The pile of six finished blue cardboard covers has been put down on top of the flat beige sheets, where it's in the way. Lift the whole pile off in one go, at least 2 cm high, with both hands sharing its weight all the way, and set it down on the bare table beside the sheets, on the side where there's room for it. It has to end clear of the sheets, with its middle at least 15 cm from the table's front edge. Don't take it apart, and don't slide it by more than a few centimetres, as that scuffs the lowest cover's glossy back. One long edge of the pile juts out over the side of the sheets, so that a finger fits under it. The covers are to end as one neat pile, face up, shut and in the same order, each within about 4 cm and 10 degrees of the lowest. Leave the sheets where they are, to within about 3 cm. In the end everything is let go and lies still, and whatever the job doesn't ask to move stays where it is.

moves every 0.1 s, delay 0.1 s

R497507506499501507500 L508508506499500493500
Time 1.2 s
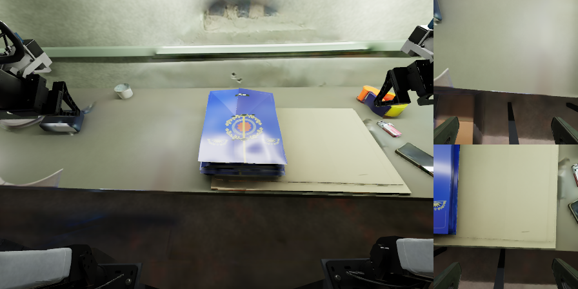C549 R597564334497589545600502502092 L412559329500588548600499503092

R494515513499502514500 L516516512499499486500
R490523519499502519500 L524524519498499481500
R487526521498502521500 L530526523499499478500
R485523520499502521500 L532524522499499479500
R484522520499502521500 L535524521499500479500
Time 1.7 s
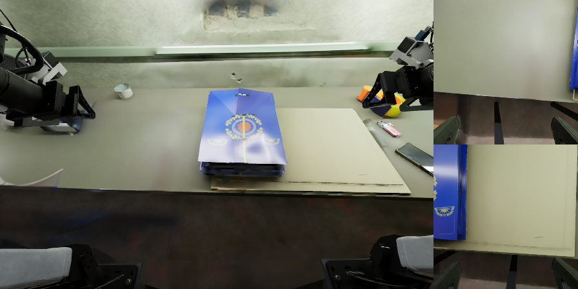C549 R595571340485589543599517500092 L416568335511588546599484507092

R484522520499502521500 L535524521499500478500
R485522519499502520500 L534524520498500479500
R485522519499503521500 L535524520498500478500
R484522520498503522500 L536523520498500478500
R484521519498503521500 L534522518498500478500
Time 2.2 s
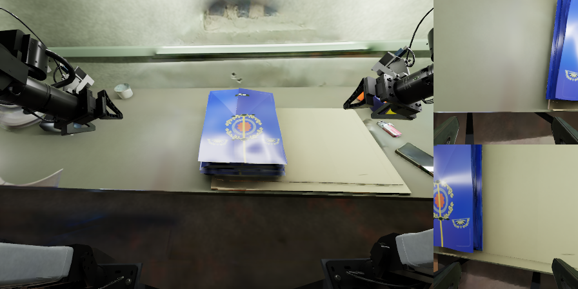C549 R591581348466584543592538498092 L426579344530584546592463509092

R484522519498503521500 L535523517497500478500
R484522518498503522500 L536524518497500478500
R485521517498502521500 L535523516497501479500
R484521517497502522500 L535524515496501478500
R484521518497502522500 L535523516496500477500
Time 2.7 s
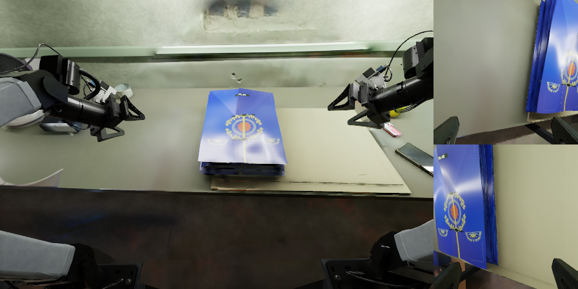C549 R585593358448574542580560494092 L438591354548574547580441511092

R484520517497503522500 L535522514495501478500
R483520516497503522500 L535523513494501478500
R482520516497502522500 L535523514495501478500
R481519515496501522500 L534523512495501479500
R481521514495501523500 L534525510493501478500
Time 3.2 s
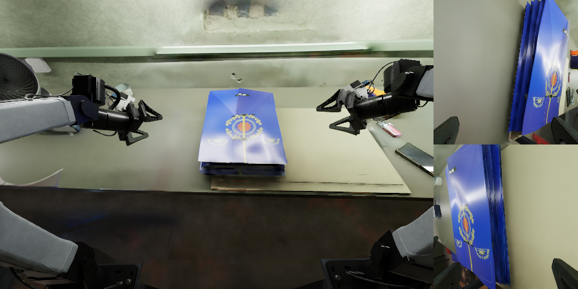C549 R582603367434561544565576491092 L448602364563561548564424512092

R479521514496501523500 L535525511493501478500
R478519512495501522500 L533524510493502479500
R477517508494500522500 L531523506492502480500
R479514506494500520500 L527519504492502482500
R482512504494500518500 L523516501492502484500
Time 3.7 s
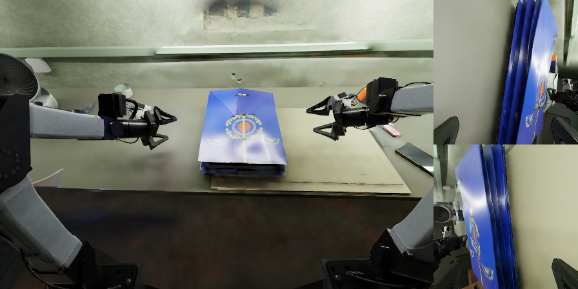C549 R577611374425547546548587490092 L457611371574547549547413513092

R484509502494500516500 L520513500493502486500
R487507500494499513500 L516509498494503489500
R488506498494499511500 L514508497495503491500
R489505499496499509500 L513506498497503492500
R489505499497499508500 L513507498497503493500
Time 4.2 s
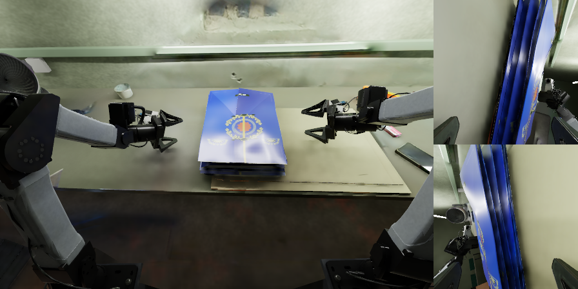C549 R573614376420537547535593487092 L462615374579538549534408517092

R489506498497499508500 L513508497497503493500
R489507498496498508500 L513508497497504494500
R490507498495498508500 L512508497497504494500
R492505497496498506500 L510504497498504495500
R493503497498498505500 L509501496499503496500
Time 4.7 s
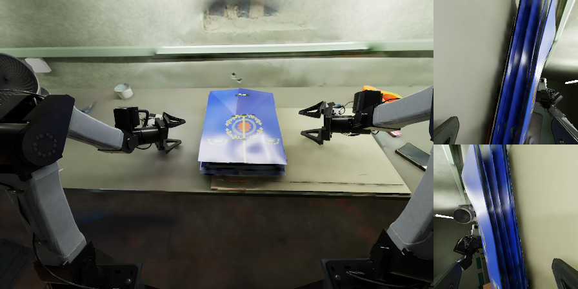C549 R571616377418533546530594485092 L464619375581535548529406519092

R494501497499498504500 L508499496500503497500
R494502496498498503500 L507500496500504498500
R494503496498498503500 L506501495500504498500
R494502496499498503500 L506501496500504499500
R496502497499498502500 L505500496500503499500
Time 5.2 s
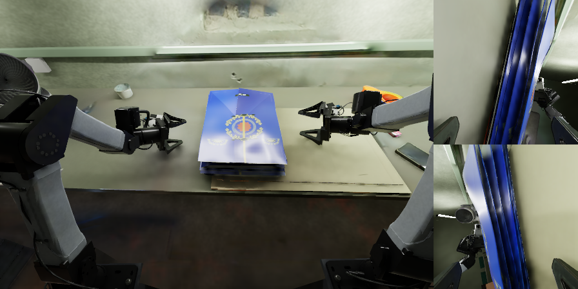C549 R570616377417532546528595485092 L465619374582533547527406520092

R498501498 L504499498
L502499499
hold
hold
hold
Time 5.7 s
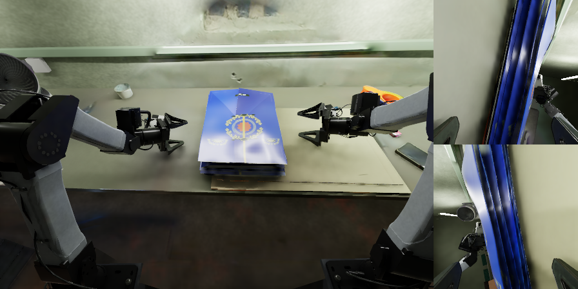C549 R570617376416531544527595484092 L466618373583533545527406519092

hold
hold
R488503504 L513501506502500500500
R478506506 L525503511
R478508503 L524503511
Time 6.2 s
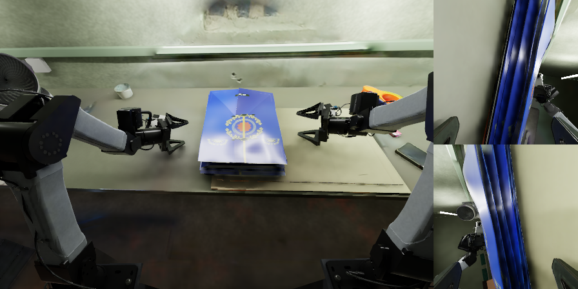C549 R566616378415529544528596490092 L471620373584532543527405517092

R481512501494502501500 L520499516501496500500
R486511502495503501500 L515496519502494500500
R487509503496503500500 L514496519502494500500
R488509502495503500500 L512498517501495500500
R492508503496504500500 L509497516501495500500
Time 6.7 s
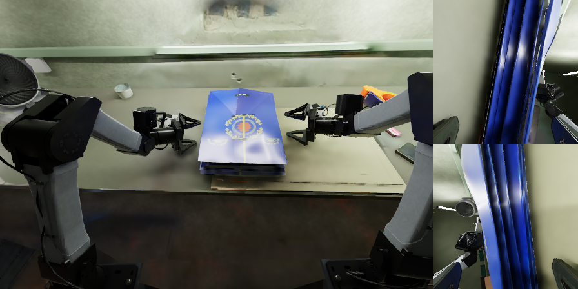C549 R558618378414529542527596490092 L479621375585531543527405516092

R495507503496504500500 L507496515501495500500
R496507502496504500500 L506495514502495500500
R496506502497503500500 L506495514502495500500
R495506502497503499500 L505496514501495500500
R495506502497503499500 L505496514501495500500
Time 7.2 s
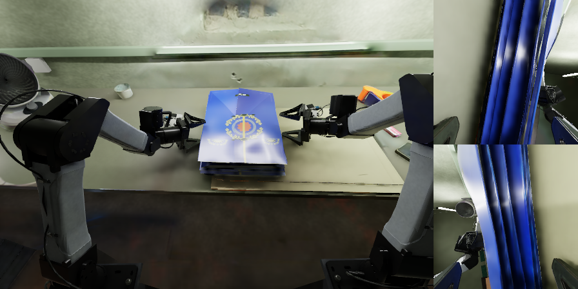C549 R554619379414529542527596489092 L483621377584531544527405516092

R497505502498503499500 L503495513501496500500
R501504502498503499500 L501495512502496500500
R503504502498503500500 L499495511502496500500
R503504502498503500500 L498496510501496500500
R503504501498503500500 L498495509501496500500
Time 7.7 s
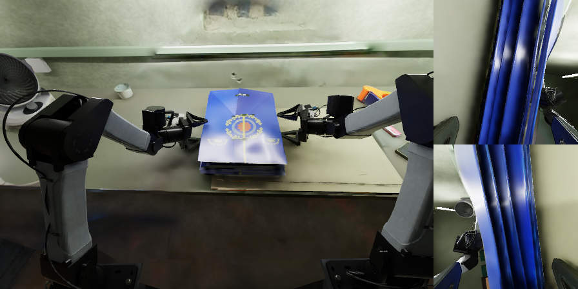C549 R553619379414529542527596488092 L484622378584531544527405516092

R503503501498503499500 L498495509501496500500
R503503501498503499500 L499495508501497500500
R502502501 L499496506
L499498503
hold
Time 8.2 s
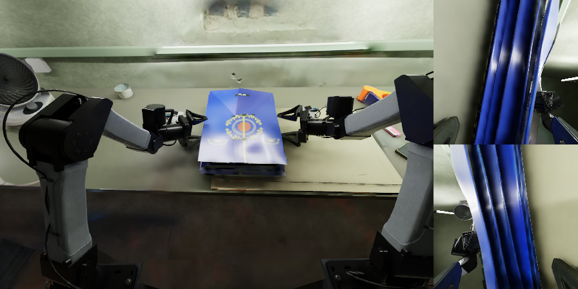C549 R553620379415531543527595486092 L484620381583530547526405515092

R501498500
R501498500
R500498500
R500498500
R500498500
R500498500
R500498500
R497498501 L504500501
R493498502 L508500502
R489498504 L512500504
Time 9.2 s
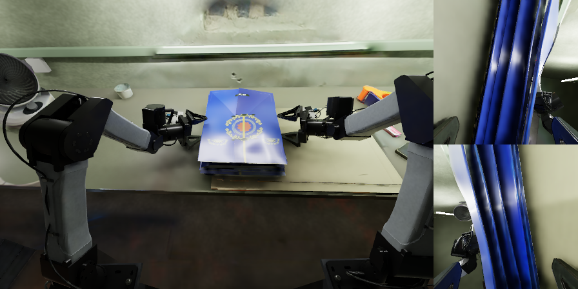C549 R553620379416531544527595486092 L484620381583530547526405515092

R486499504 L515500505
R486500505 L514501505
R488501506 L513502505
R488501506 L514501503
R487501504 L514500501
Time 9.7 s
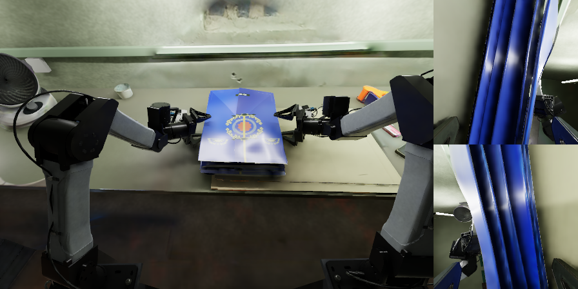C549 R551620380416531545528595486092 L487620384582530549526405515092

R485501503 L516500499
R483501503500497501500 L518499498499503499500
R482500503500497502500 L517499499
R482501502499496502500 L515497499
R483501501499496502500 L512495499
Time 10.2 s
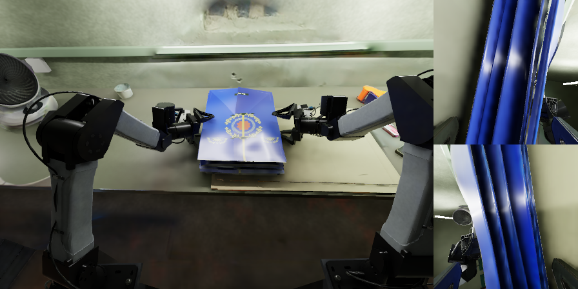C549 R549620382418531547528595486092 L491622385581531549527405516092

R485501500499496502500 L511494498
R485500500499495502500 L510494497
R485500500499495502500 L510494497500503498500
R485500500499495502500 L510494497500503498500
R487499499499496502500 L509495497
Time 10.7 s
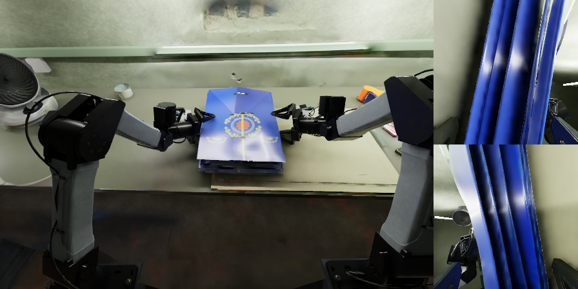C549 R548620383417532547528595486092 L492621385581531549527405516092

R491499498499496502500 L507496497
R493499497499497502500 L505498497
R494498497499497502500 L504498497
R495498497 L504499497
R495498497 L503499497
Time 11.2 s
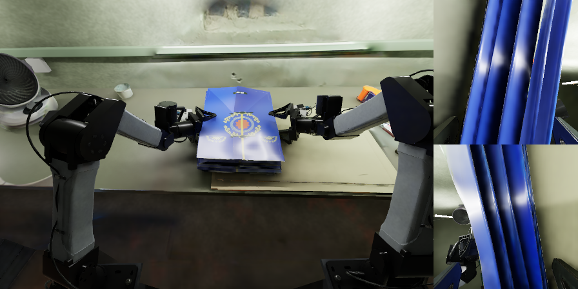C549 R547621383417531546528595486092 L492621385582530549526405516092

R496498497 L503500498
R496499497 L502500498
R497498497
R497498497
R497498497
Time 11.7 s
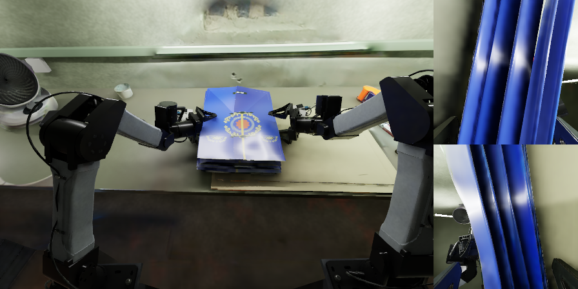C549 R546621383416531545528595486092 L493620385583530548526405515092

R498499497
R499499498
hold
hold
hold
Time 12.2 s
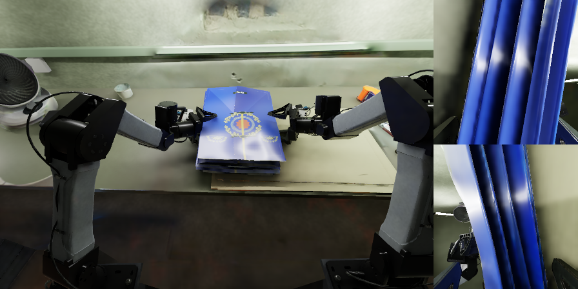C549 R546620382415531544527595486092 L493620384583530547526405515092

hold
hold
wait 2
R504501500501500499495
R507502501501499499495
R507504500501499499495
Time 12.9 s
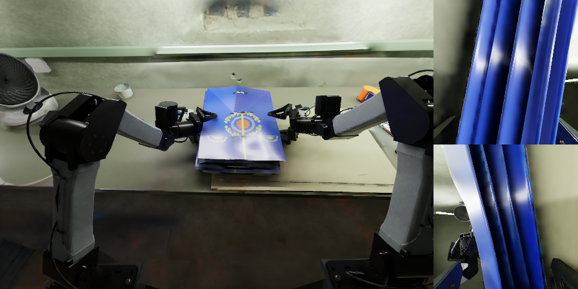C549 R545621381415531542527595485088 L493620384583530547526405515092

R509505502502500499495
R510506504502501499495
R511507504502502499495
R511507505503502498495
R512507505503503498495
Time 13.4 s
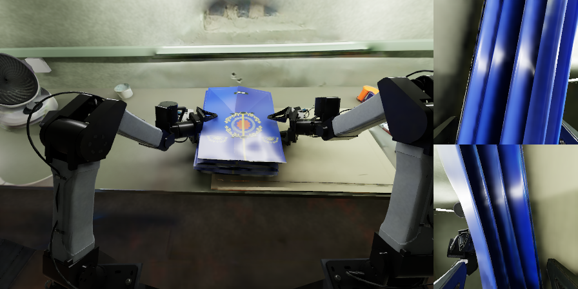C549 R545622380413530540526595485080 L493620384583530547526405515092

R511506505503503498495 L496502499499500502500
R510505505502503498495 L493504497
R509505505502503497495 L488505493498502505500
R509504506502504497495 L484505489498504507500
R509504506502504497495 L485501491500504505500
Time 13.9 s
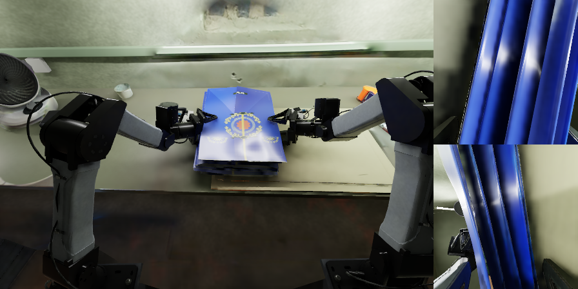C549 R545622380413529539525596485072 L493622383583533545528406518092

R510505507502505497495 L481498491500503505500
R512505508502505497495 L479499491499502506500
R512505509502506496495 L478499490498502507500
R514506510502507496495 L480498493499501506500
R514506510502507496495 L480498493499501506500
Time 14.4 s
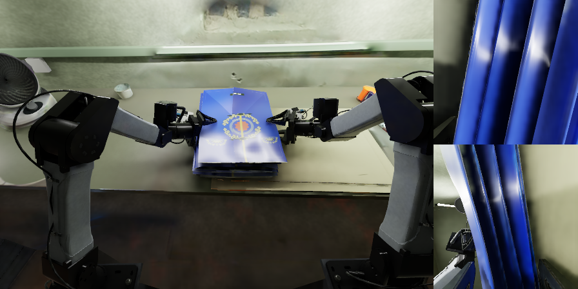C549 R543622379412528537525596486064 L492623379583540539535408519092

R514506509502506496495 L480497493499501507500
R512506507501506496495 L479497493499501509500
R510505506501505497495 L480496497500500507500
R508504504501503498495 L481496500501499507500
R507504502499502498495 L481497502500499508500
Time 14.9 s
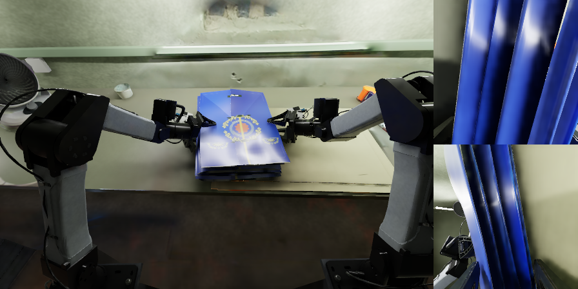C549 R545622381414529541527596488054 L490623375581547534543412521093

R504504501 L482495504501498507500
R504503501 L482496505502497505500
R503502501 L482497505502496504500
R503501501 L482497505501496504500
R502501501 L483497505501496504500
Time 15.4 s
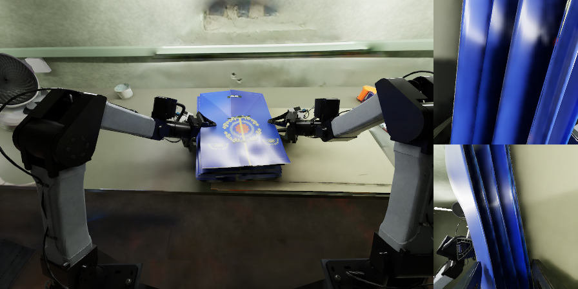C549 R545623381414530541527595488052 L490622374580550532546414521093

R502500502 L484498506501496503500
R502500502 L486499507501496502500
R501500502 L490499506501497501500
R501500502 L495500502
R501500502
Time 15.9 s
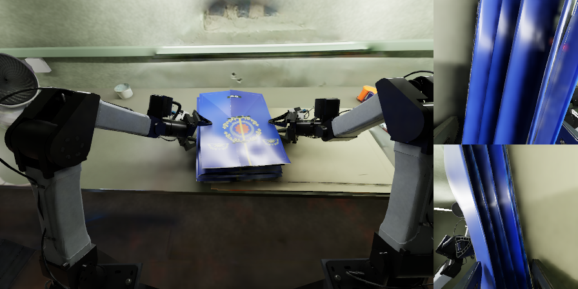C549 R545623381414530540527595487052 L486622376578552534547415522093

hold
hold
hold
hold
R500497502501501500510 L501500499501500499500
R499495502501501500510 L500500499501500497500
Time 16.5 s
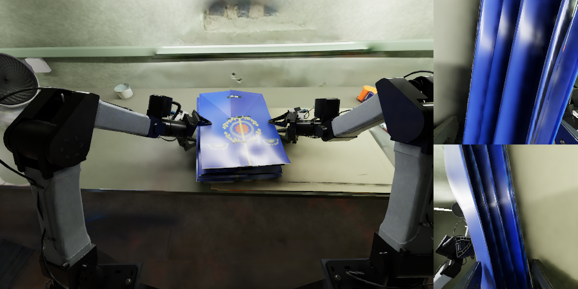C549 R546623381414531541528595486056 L485622376577553535548415522093

R496492503501499501521 L500500499502501495500
R490488501501496502517 L501499499502501494500
R489487501500494502508 L502499497501502493500
R489490500500495501500 L504500496499502493500
R487489501503493501515 L504501495499503491500
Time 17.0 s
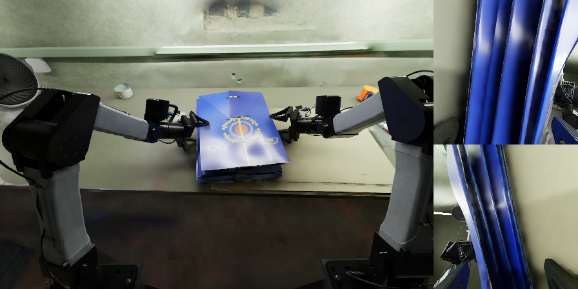C549 R547623383415532542528595484077 L484622376578548540545412518093

R485489502504492501515 L504502495500503490500
R484492502503491501508 L504504494499504490500
R484495499503492502500 L505507493496504492500
R485495496503492502500 L506510493495504495500
R485496494502493503500 L506511493495504496500
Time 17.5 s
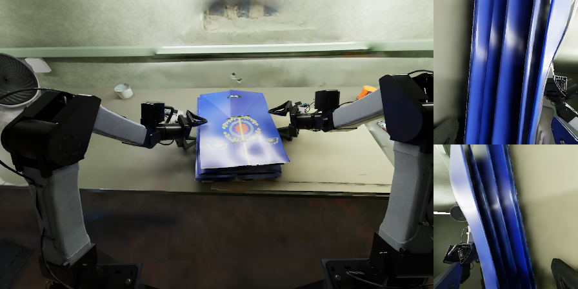C549 R547621386415533541530594485091 L483620377581539543538408513093

R485495494502493503500 L506511493495504497500
R485496494502493503500 L507511493495504497500
R485495494502493503500 L506508494496504497500
R487496494502494503500 L505504496498503498500
R489496494502495503500 L503503498
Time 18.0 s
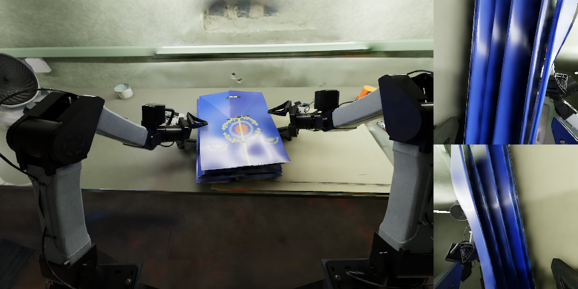C549 R546621386414532539530595487091 L484622375584538538535408516093

R492496495501496502500 L502502500
R497496497
R500497499 L500500502
R500498500 L499500502
L499499502
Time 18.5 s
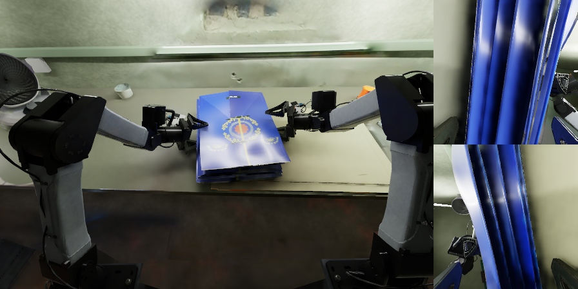C549 R544620385412530537528595488091 L484623375584538538534408516093

L499500502
L500500502
L500499502
L499500502
L499500502
L499500502
R501498501 L500500502
hold
R501498501 L499499495499499503500
R501498501 L498499489498498505500
L498498486498498505500
R501498501 L498499484498498507495
R501498501 L497501483497499507495
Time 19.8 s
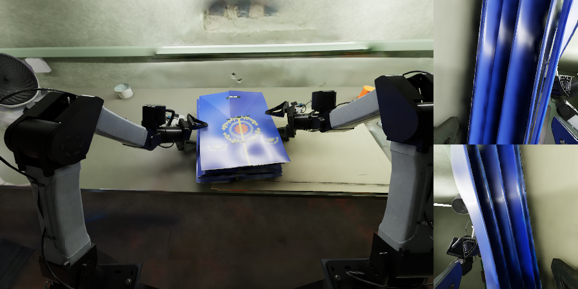C549 R544620384412531536528595488091 L483623374582542539537409519092

L497500483498500508500
L497499484498501507500
R500498501 L497500486498501506494
L497501488499501506494
L497500489500501504492
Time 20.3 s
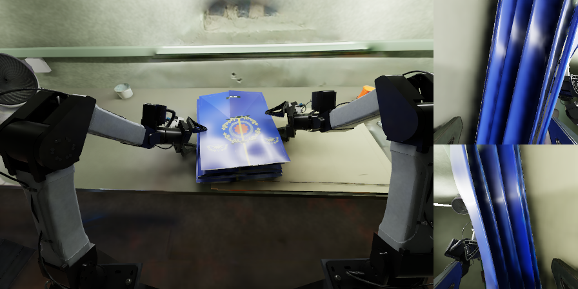C549 R544620384412531536528595488091 L482624371578550538544413522085

L496500490500501503494
L497501490
L497502490
L497502490
L497502490
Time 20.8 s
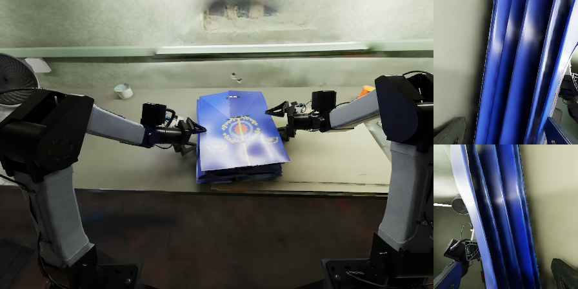C549 R544620384412531536528595488091 L482624371578550538546414521078

L497502490
L497502490
L498502491
L499501494
L500501496
L500501497
